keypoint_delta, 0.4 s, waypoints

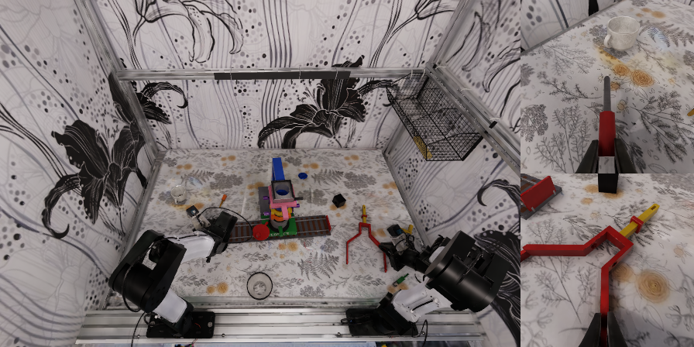R 444 874 373, -40 64 66, 85 -2 53, 7. L -239 837 437, -56 57 60, 73 0 68, 14. Camera 897, -1 77 64, 100 1 0

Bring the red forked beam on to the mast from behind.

R499483500505500503493500496 L500500500489501490510501509
